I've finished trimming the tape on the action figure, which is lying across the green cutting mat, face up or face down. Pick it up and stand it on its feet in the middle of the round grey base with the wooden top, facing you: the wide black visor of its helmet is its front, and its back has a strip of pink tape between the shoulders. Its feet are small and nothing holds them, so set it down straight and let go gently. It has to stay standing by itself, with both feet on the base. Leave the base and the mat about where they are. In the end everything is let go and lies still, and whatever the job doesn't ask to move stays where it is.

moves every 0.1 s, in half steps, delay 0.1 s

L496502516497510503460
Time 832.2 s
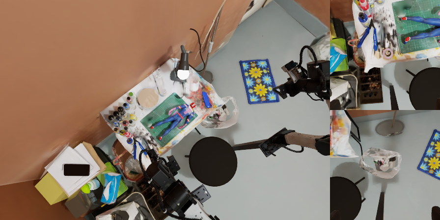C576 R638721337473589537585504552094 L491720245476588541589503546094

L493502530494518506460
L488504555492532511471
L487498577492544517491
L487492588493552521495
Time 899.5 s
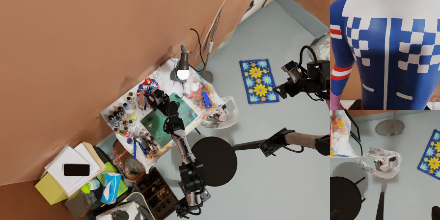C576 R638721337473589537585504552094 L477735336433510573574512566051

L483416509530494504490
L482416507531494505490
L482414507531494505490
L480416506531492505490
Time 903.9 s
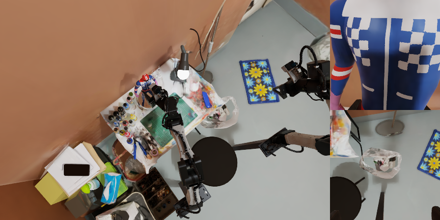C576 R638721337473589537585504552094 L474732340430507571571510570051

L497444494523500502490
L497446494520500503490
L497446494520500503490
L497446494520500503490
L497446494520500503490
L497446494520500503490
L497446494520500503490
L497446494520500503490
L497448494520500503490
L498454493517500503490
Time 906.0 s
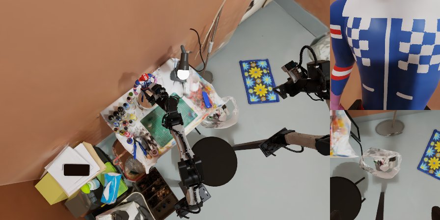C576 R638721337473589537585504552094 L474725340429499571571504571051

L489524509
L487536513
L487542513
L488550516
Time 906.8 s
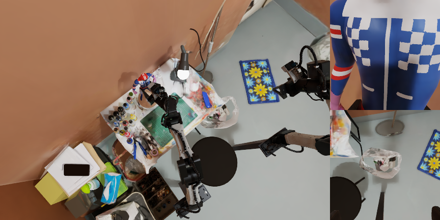C576 R638721337473589537585504552094 L472726342429497570570503571051

L492550511494500500490
L492552511493502499490
L492554511493502499490
L492556511493502499490
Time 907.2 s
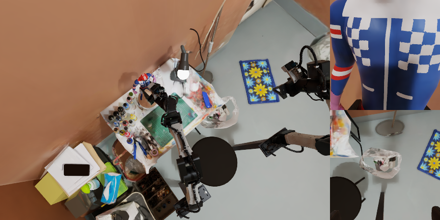C576 R638721337473589537585504552094 L472727342429496570570502571051

L490562510493500499490
L492566511490500499490
L492566511490500499490
L493566510490502499490
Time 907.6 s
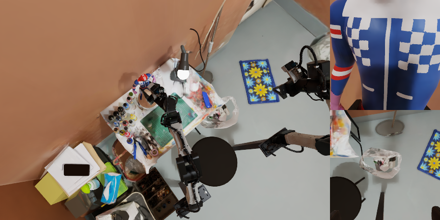C576 R638721337473589537585504552094 L472729343429495570570502571051

L493566507490502499490
L493564507492502500490
L494568506490500499490
L494578506489500497490
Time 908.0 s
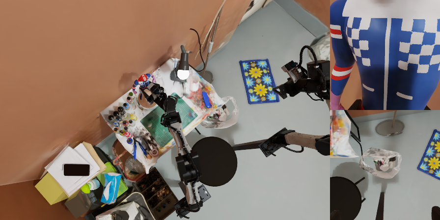C576 R638721337473589537585504552094 L471730343429494570570501571051

L494584506486500497490
L494586506486502497490
L496588504486502497490
L496590504486502497490
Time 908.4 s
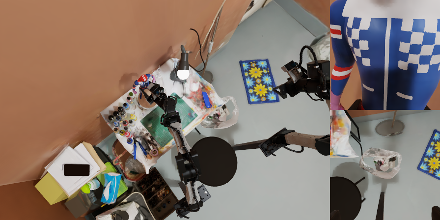C576 R638721337473589537585504552094 L471731343429493570570501571051

L494594503483502497490
L496600501480502495490
L496600501479500496490
L496602501477500495490
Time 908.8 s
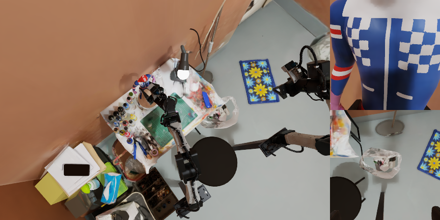C576 R638721337473589537585504552094 L471732344429493570570500571051

L496604501477500495490
L496602501477502495490
L497604500474502495490
L497608500474502495490
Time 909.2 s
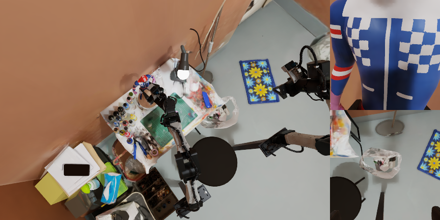C576 R638721337473589537585504552094 L471734344429494570570501571051

L497608500474502495490
L497610500473502493490
L497614500472500492490
L496610499473500493490
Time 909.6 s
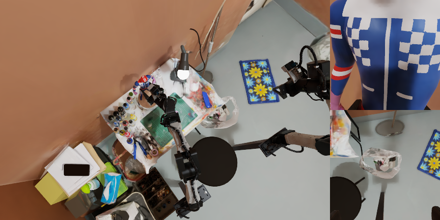C576 R638721337473589537585504552094 L471735344429495570570501571051

L497616500470500493490
L497618500469502492490
L497618500469502492490
L499618499469502492490
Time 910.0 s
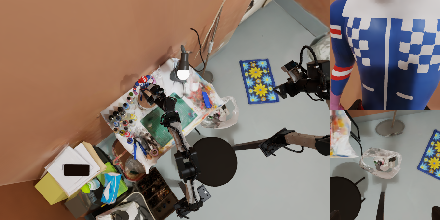C576 R638721337473589537585504552094 L471737344429496570570502571051

L497620497469502492490
L497620497469502492490
L499622496469502492490
L499624496466502492490
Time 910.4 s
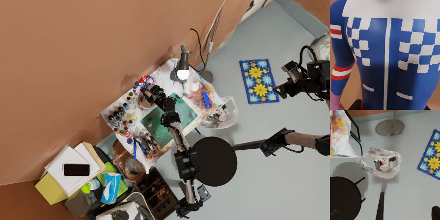C576 R638721337473589537585504552094 L471739344429498570570503571051

L499622496469500492490
L499616496469500492490
L499616496469502492490
L499616496469502492490
L499616496469502492490
L499616496469502492490
L499616496469502492490
L499616496469502492490
L499614496470500493490
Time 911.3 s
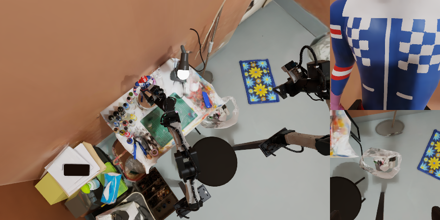C576 R638721337473589537585504552094 L471740344429498570570504571051

L500500500500500500490
L500500500
hold
L500504500
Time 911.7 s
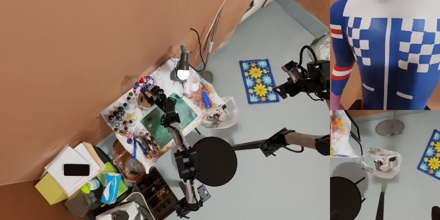C576 R638721337473589537585504552094 L471740344429497570570503571051

L500504500499500499514
L500504500499500499505
L500504500
L500504500
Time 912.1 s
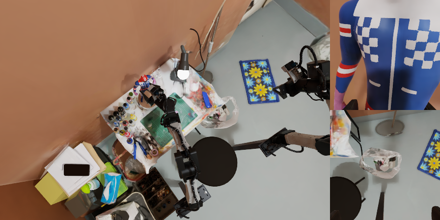C576 R638721337473589537585504552094 L471740344429497570570503571058

L500504500
L500504500
L500504500
L500504500497500500518
L500504500497500500518
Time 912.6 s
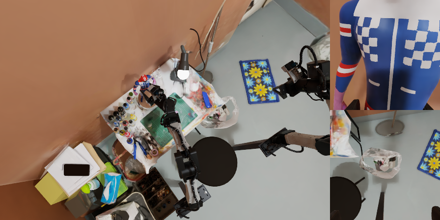C576 R638721337473589537585504552094 L471740344429497570570503571060

L500504500497500500510
L500504500
L500504500
L500504500
L508504497
L518504495
L527504490
